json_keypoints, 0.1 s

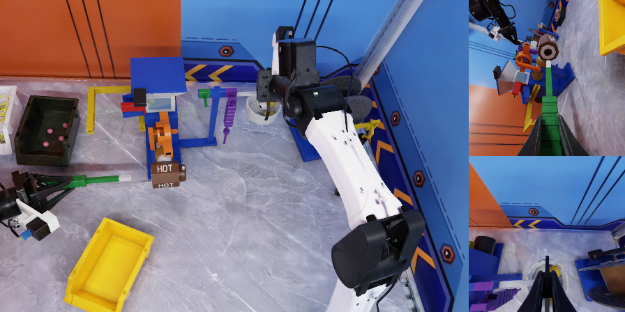R 545 -213 268, 80 1 -60, 2 -100 1, 12. L 359 234 123, 42 -90 -13, -35 -3 -93, 20. Camera 6 2 847, 50 -16 -85, -9 -99 14
{"right": {"points": [448.9, -213.9, 340.4, 544.4, -196.9, 267.9, 545.1, -228.7, 268.3]}, "left": {"points": [308.8, 342.0, 139.5, 352.0, 233.7, 104.7, 366.1, 234.7, 141.9]}}

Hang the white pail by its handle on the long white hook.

{"right": {"points": [442.5, -213.2, 349.3, 540.6, -196.5, 281.4, 541.9, -216.4, 281.3]}, "left": {"points": [308.6, 341.9, 139.6, 354.1, 233.8, 110.7, 363.7, 234.5, 136.1]}}
